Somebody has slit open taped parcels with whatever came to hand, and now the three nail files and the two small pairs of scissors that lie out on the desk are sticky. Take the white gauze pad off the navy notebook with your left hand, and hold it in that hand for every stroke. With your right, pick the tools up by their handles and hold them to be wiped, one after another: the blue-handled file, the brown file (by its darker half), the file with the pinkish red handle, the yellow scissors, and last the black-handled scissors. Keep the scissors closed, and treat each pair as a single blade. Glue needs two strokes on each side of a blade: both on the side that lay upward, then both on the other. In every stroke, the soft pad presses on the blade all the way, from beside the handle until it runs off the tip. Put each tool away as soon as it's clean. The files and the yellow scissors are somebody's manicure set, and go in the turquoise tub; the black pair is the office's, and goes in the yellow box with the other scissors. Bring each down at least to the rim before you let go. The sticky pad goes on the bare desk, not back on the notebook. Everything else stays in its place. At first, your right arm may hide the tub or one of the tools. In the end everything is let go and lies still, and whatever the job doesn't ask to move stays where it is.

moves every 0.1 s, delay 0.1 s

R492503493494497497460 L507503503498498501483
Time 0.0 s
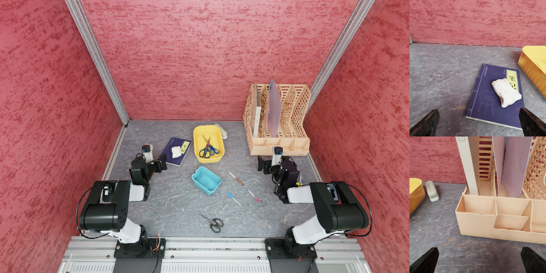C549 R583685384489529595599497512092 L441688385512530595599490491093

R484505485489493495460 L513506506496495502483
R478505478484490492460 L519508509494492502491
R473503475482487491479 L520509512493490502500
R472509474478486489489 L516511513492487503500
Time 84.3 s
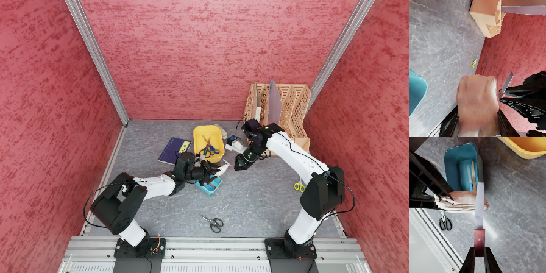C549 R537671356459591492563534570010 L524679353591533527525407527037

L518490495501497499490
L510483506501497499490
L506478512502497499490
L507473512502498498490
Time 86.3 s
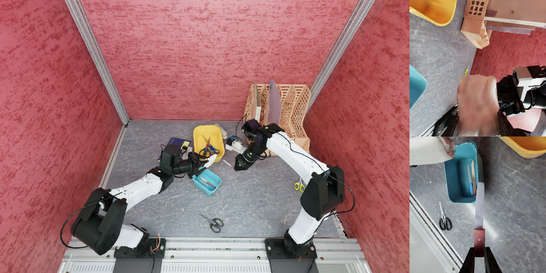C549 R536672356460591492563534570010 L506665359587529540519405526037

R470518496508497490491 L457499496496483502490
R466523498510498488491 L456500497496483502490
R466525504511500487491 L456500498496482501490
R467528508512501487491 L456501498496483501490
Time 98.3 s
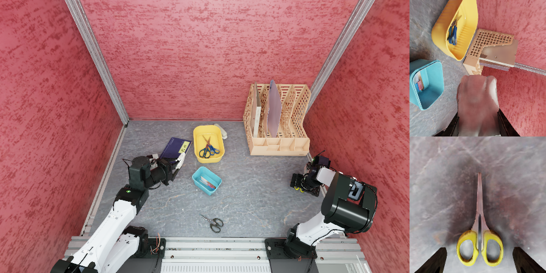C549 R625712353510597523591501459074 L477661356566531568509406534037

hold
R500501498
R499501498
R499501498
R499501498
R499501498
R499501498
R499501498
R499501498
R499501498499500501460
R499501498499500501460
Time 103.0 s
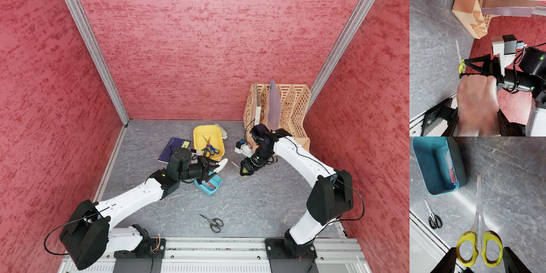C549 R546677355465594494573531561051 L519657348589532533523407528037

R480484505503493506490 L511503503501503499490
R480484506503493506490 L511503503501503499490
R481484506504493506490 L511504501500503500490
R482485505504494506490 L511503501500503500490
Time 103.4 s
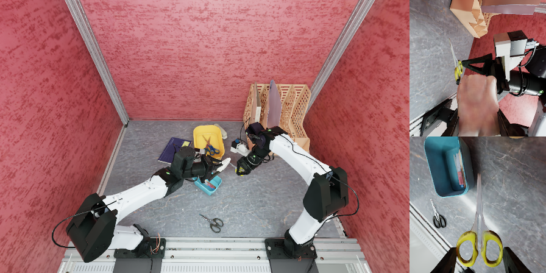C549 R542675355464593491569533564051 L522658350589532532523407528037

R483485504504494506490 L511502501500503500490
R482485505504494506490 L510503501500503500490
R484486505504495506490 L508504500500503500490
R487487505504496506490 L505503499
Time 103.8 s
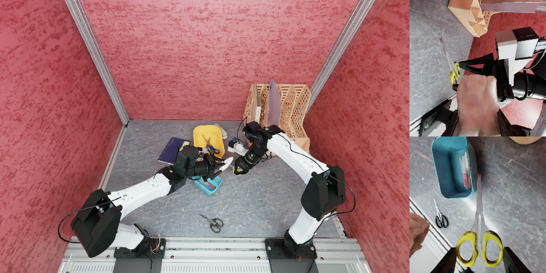C549 R539674355464593490566533567051 L525658351590532531523407527037

R490488505503497506490 L504503498
R491488505504497505490 L503502497
R491488505504497505490 L503503498
R491488506504498505490 L503503497
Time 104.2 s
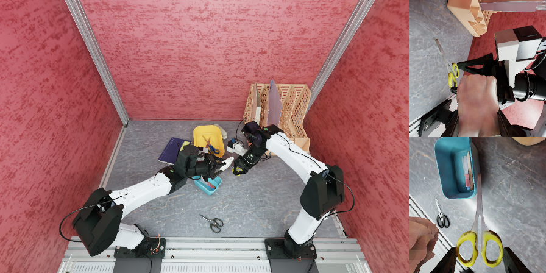C549 R539674355463592489566534567051 L525658351590531531523407527037

R492489505504498505490 L502503498
R494493503502498503490 L502502498
R496496501
R498498501
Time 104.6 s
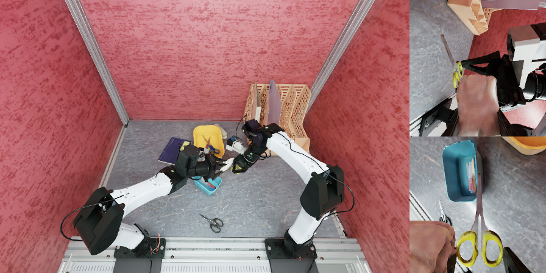C549 R537672356460591491563535569051 L526659350590531529524407527037

hold
hold
hold
L509506508
L518511515
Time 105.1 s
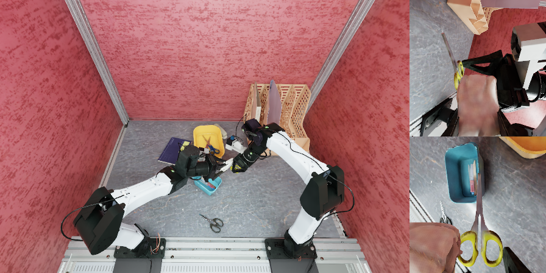C549 R537671356459591491562535570051 L527659351590531529524407526037

L516518513
L508520507
L500516499
L497518496
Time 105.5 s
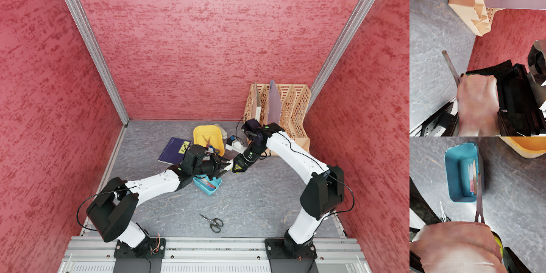C549 R537671356460591491562535570051 L531664354591532528524407526037

L490517501
L485515507
L480514512498499502490
L476514515497499502490
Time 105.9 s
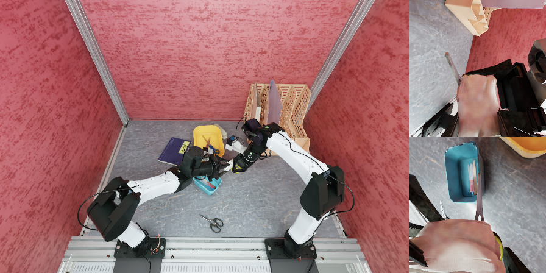C549 R537671356460591491562535570051 L530664355591529529522405524037

L476515514497500503490
L477515512497501503490
L478514511496501503490
L479514511496501503490
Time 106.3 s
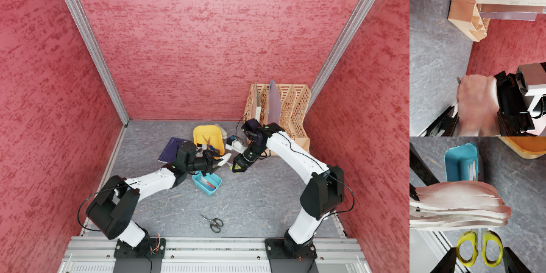C549 R537671356459591491562534570051 L523665361591528531521405523037

L479513512496501503490
L479512513495501503490
L486498513495501502490
L494484511496501502490
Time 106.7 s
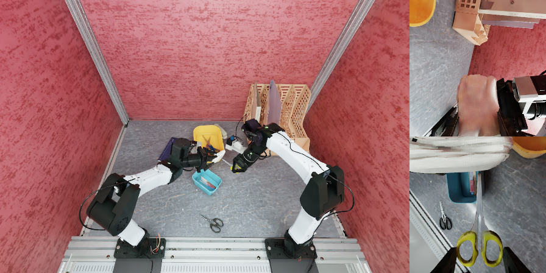C549 R537671356460591491562535570051 L517666366591529531522405524037

L511483495497501501490
L521493481496501502490
L523507472494500503490
L525507469494498503490
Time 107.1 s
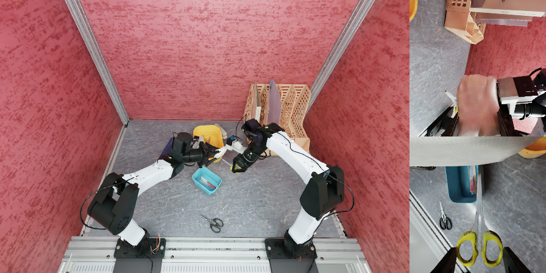C549 R537671356460591491562535570051 L524661364592529526523405522037

L522505472495495502490
L519504475496493501490
L508509483497493501490
L496515493498492500490
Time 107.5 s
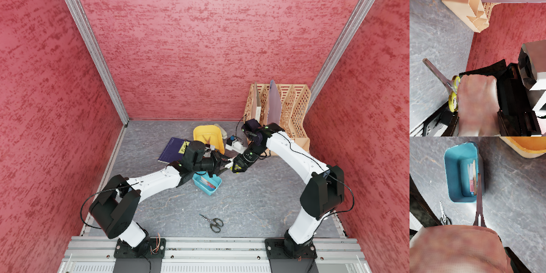C549 R537672356460591490563535570051 L532662355592531525525406524037

R498498503 L492517493499496499490
R498498503 L491517493499497499490
R498498503 L487510501499497499490
R498498503 L481509507497497501490
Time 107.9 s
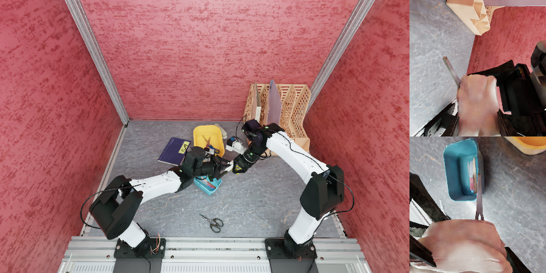C549 R537672355460591490563535570051 L532666354591530528524406523037

R498498503 L477509511496498502490
R499498502 L474510513496498502490
L474510512496499502490
L476511510496500503490
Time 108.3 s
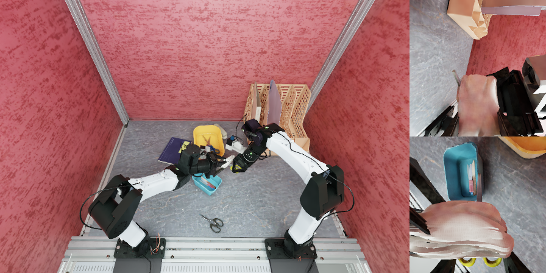C549 R537672356460591491562534570051 L527666359591528530522405523037

L476511510496501503490
L477510510496501503490
L477510511496501503490
R500499498 L478510512495501503490
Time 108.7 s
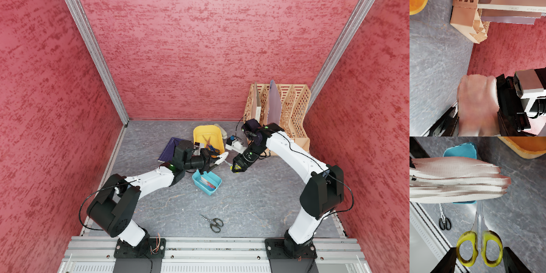C549 R537672357460591491562534570051 L520666363591528531521405523037

R500499498 L479520507495501503490
R501500498 L481529501495501502490
R501500498 L486537492496501502490
L490544485496501501490
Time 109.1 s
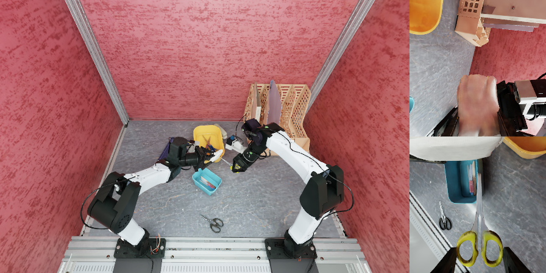C549 R537671357460591491563534570051 L515669367591529530522406524037

L505533477497501501490
L517517474
L524504474
L516500483
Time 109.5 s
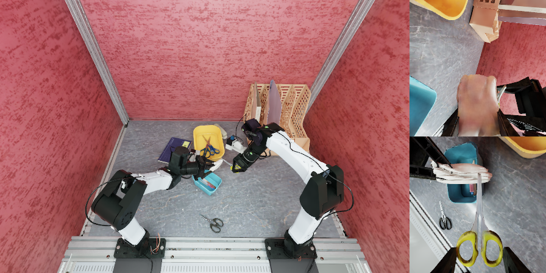C549 R537671356460591491563534570051 L518678360591532526525407526037

L509501490499494500490
L506500492498494500490
L506500492498494500490
L505500490498495500490
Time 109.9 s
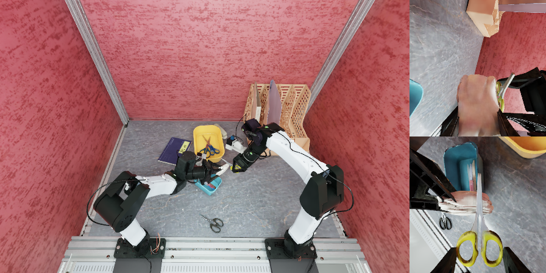C549 R537671356460591491563535570051 L524678355592531526525406524037

L503500492498495500490
L500500495498495500490
L500499495499495500490
L500499495499495500490
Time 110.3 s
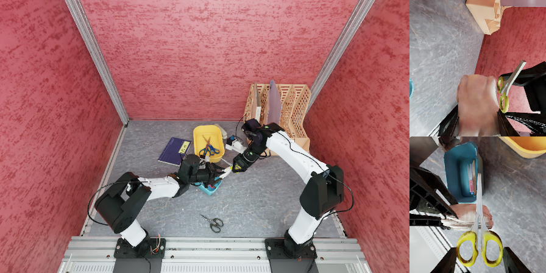C549 R537671356460591491563535570051 L527678352591531526525406525037

L500499494499495500490
L498499495498496500490
L496499498498496500490
L494499500498496500490
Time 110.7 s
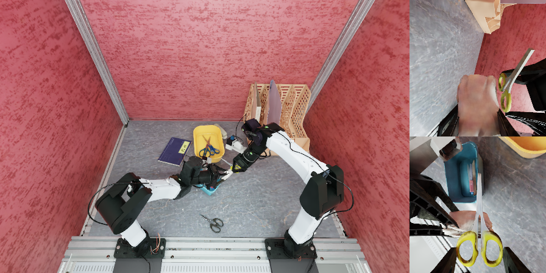C549 R537671356460591491563535570051 L529678350591531526525406524037

L494499500498496500490
L494499499499496500490
L494499499499496500490
L495499499499497500490
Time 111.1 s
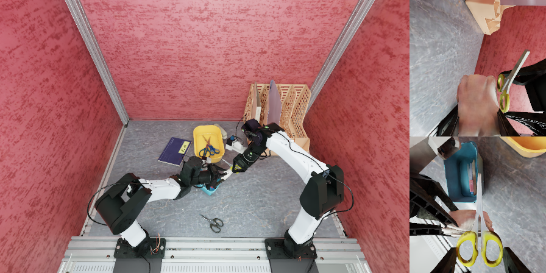C549 R537672356460591491563535570051 L529678350591531528525406525037

L496500500
L498502500
L498503500
hold
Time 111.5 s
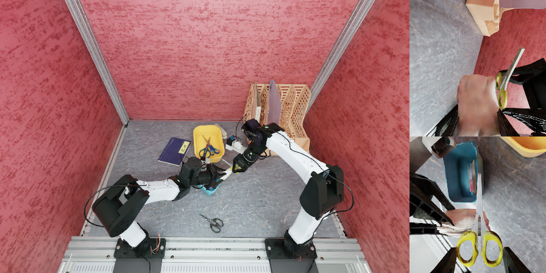C549 R537672356460591491563535570051 L528678350590531529524407526037

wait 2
L502492502
L505484504
L506480506
L507476508
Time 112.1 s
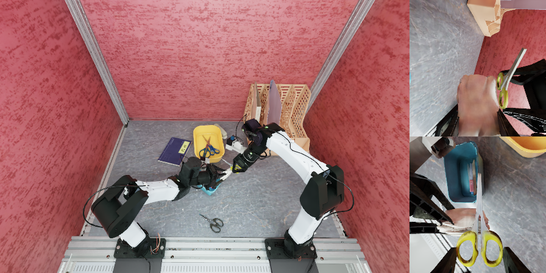C549 R537671356460591491563535570051 L528677350590532529524407527037

L500483511
L492488514
L488489517
L484489519
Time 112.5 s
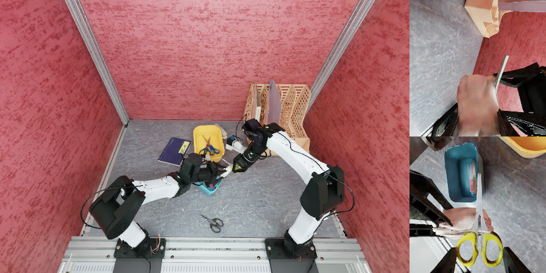C549 R537671356460591491563534570051 L527675353589533530525408529037

L485488518503503498490
L487488516503504498490
L487489515503505498490
L488489515503505499490
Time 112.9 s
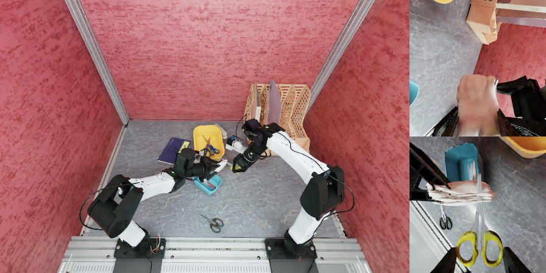C549 R537671356459591491562535570051 L520674359589533531524408530037

L487490517504505499490
L487490518504504499490
R501502499 L488505511504504499490
R501502498 L491518503503504499490
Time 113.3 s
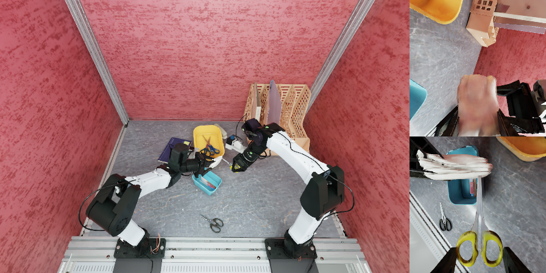C549 R537671356459591491562535570051 L514672364589532532523407529037

L508522487501505499490
L521520475500505500490
L529508474501504499490
L534500474
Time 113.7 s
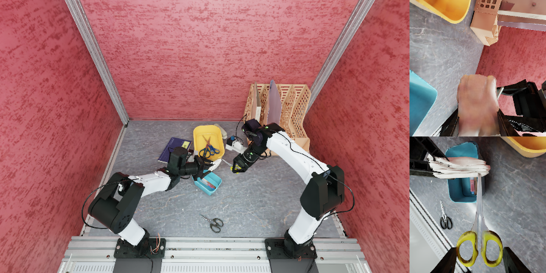C549 R537671356459591491562535570051 L516678359590532529524407528037

L532499477
L529500480501497500490
L520492491500496500490
L511484504500496500490
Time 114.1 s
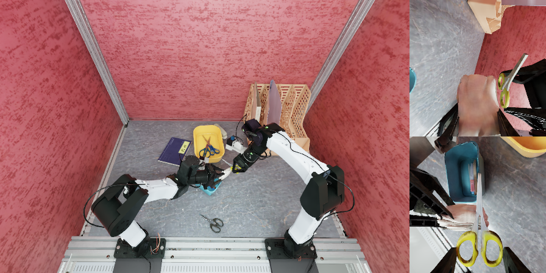C549 R537671356459591491562535570051 L527678349591532525525407526037

L506479511501496499490
L505475513501497499490
L497482515
L490488517
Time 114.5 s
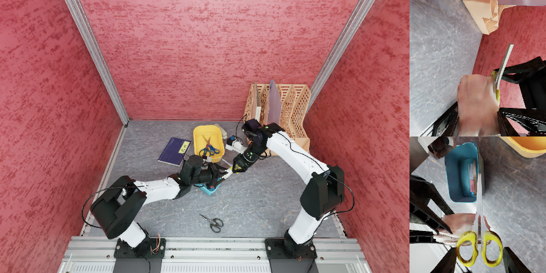C549 R537671356459591491562535570051 L529675350590533528525407527037

L484489522
L483488521
L485488518503503498490
L486488516503504499490
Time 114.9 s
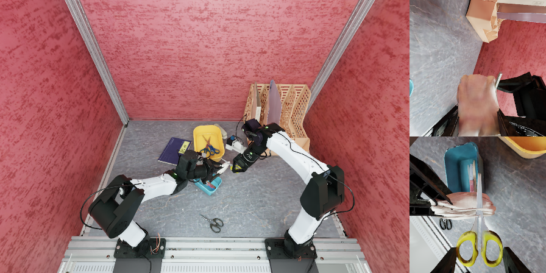C549 R537671356459591491562535570051 L523675357589533531524408530037

L486488516503505499490
L485489517504505499490
L485490518504505498490
L486491519504504498490
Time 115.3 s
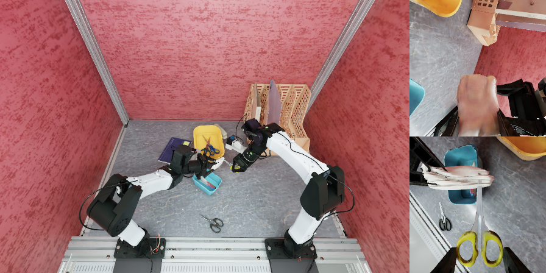C549 R536671357459591492562534570051 L517674362589534531524408531037

L484487507504501499490
L482487493502499500490
L476487482501495500490
L469485479500492500490
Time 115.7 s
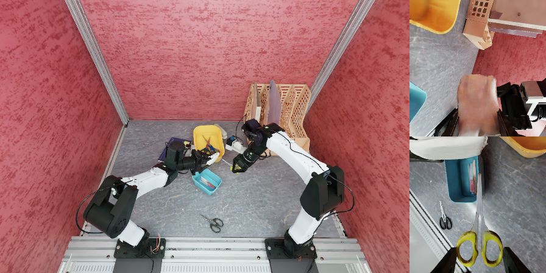C549 R537671356460591491562535570051 L510669363589530535521406527037

R491505500502500496490 L463489485499488501490
R481511498503499492490 L460494491497485501490
R472517498505497489490 L458500494495484502490
R468520501506498487490 L458503495494483502490
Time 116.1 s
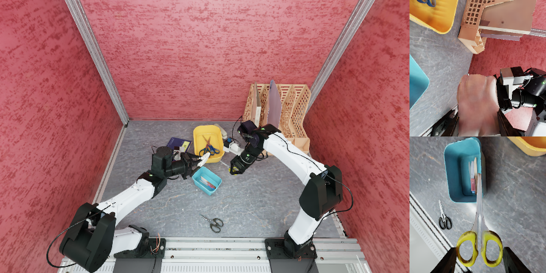C549 R533673354465593490562531572051 L500662358585527546517405526037

R468519506508499486490 L458503496494483502490
R468515509510500486490 L458504496494482502490
R467513510511500487490 L457505496494482502490
R468513510511500487490 L457506495494483502490
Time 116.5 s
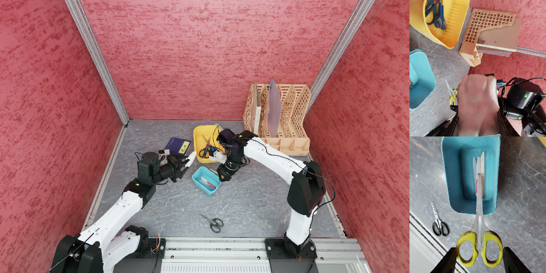C549 R522681351481598491561519577051 L486659357575527560511405528037

R472519510510501488490 L471509497493488501490
R477523509509501489490 L485511498493494501490
R487516508507502492490 L496514499493498501490
R492516510506502496490 L498514500494499501490
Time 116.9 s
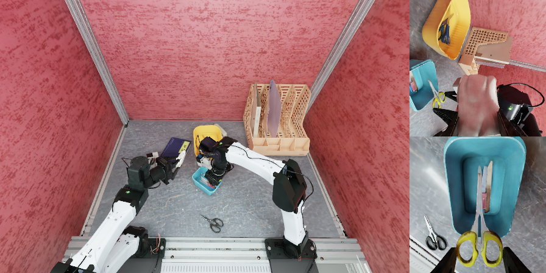C549 R513691349496600496560505580051 L478658356567527569508405530037

R493514512506502499490 L498511501495499501490
R493516511505502500490 L499509501496499501490
R496516509504502500490 L499508501496500501490
R497517506 L499505501
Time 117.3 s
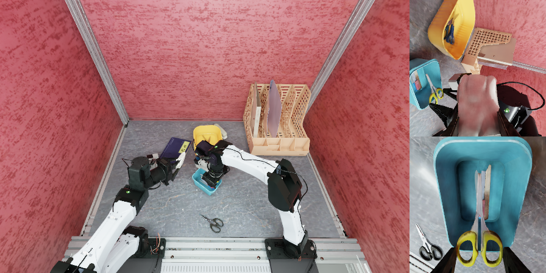C549 R512694351497600500561502579051 L478660356567530568508406533037

R497514506
R496513506
R496512506 L501496500
R496512505 L501496500
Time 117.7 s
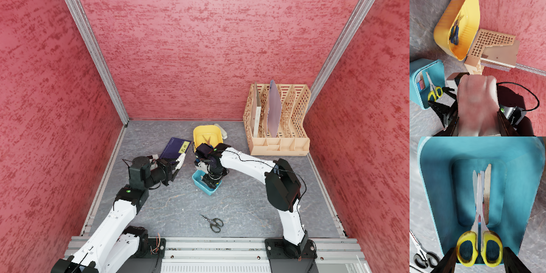C549 R512698351497600500562502579051 L477662356566532568509407536037

R496512505 L501496500
R497513505 L501496500
R497510505 L501496500
R498507504 L501496500
